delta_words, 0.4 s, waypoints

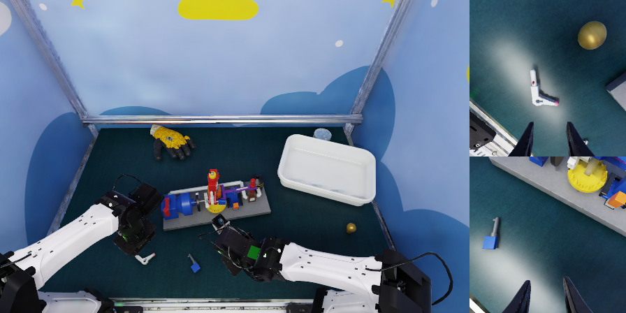R -10 788 292, -33 83 45, 77 -4 63, 32. L -284 798 309, -9 99 4, 58 2 82, 34. Camera 883, 0 77 64, 100 0 0

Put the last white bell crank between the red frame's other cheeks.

R left 60 down 10 near 30 tipaway 1 cw 1 tipleft 4 close 1 L left 38 down 18 near 6 tipaway 1 ccw 3 close 1
